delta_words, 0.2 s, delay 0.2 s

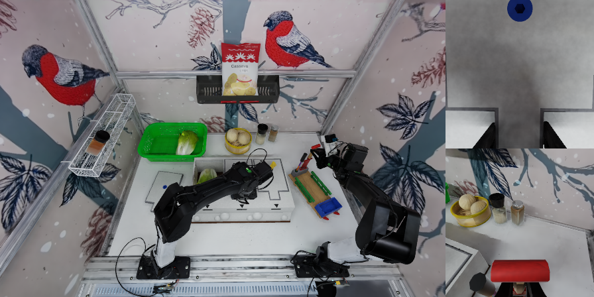R 424 666 548, -34 37 87, 93 -1 37, 14. L 80 743 370, -1 96 28, 100 0 2, 45. Camera 878, 0 76 65, 100 0 0

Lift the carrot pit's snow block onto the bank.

R down 18 away 1 tipnear 1 close 14 L right 0 close 45
